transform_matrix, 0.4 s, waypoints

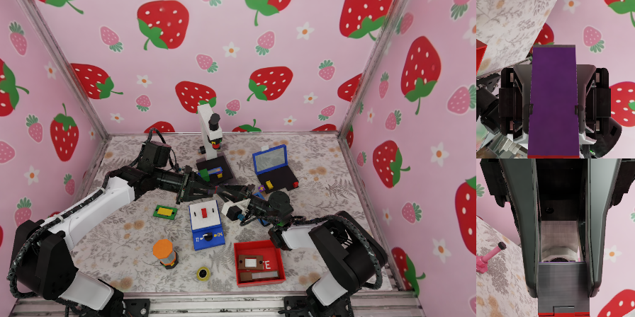R 288 -21 217, 43 89 12, 50 -34 80, 23. L 271 16 243, -5 -93 -36, 50 -34 80, 23. Camera -141 -67 884, 64 -1 -77, -2 -100 -1
right matrix: -0.751 0.499 0.432 0.288 0.286 -0.344 0.894 -0.021 0.595 0.796 0.116 0.217; gripper: 0.023
left matrix: 0.865 0.499 -0.054 0.271 0.138 -0.341 -0.930 0.016 -0.482 0.797 -0.364 0.243; gripper: 0.023

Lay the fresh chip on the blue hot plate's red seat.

right matrix: -0.765 0.495 0.412 0.287 0.268 -0.336 0.903 -0.022 0.585 0.801 0.124 0.221; gripper: 0.000
left matrix: 0.817 0.489 -0.306 0.272 -0.144 -0.340 -0.929 0.021 -0.558 0.803 -0.207 0.245; gripper: 0.000
